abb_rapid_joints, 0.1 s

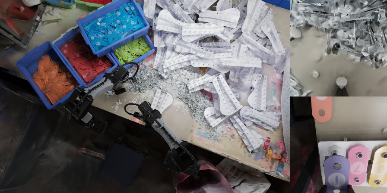R joints 60 101 71 -62 0 -33, 151 -48 65, -2 -4 -100, 100 5 -2, 23. L joints -16 95 50 -39 4 28, 270 220 16, 8 -10 -99, -69 -72 1, 1. Camera 51 -40 1408, 16 7 -98, 41 -91 0
T_ROB_R: MoveAbsJ [60.0,101.4,70.7,-62.1,0.0,-32.6], vmax, fine, tool0;
T_ROB_R: g_MoveTo 23.0;
T_ROB_L: MoveAbsJ [-15.8,94.8,50.2,-39.3,4.0,27.6], vmax, fine, tool0;
T_ROB_L: g_MoveTo 1.4;

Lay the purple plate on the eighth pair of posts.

T_ROB_R: MoveAbsJ [60.0,101.4,70.7,-62.1,0.1,-32.6], vmax, fine, tool0;
T_ROB_R: g_MoveTo 12.8;
T_ROB_L: MoveAbsJ [-15.9,95.5,49.5,-37.6,4.0,27.6], vmax, fine, tool0;
T_ROB_L: g_MoveTo 0.0;
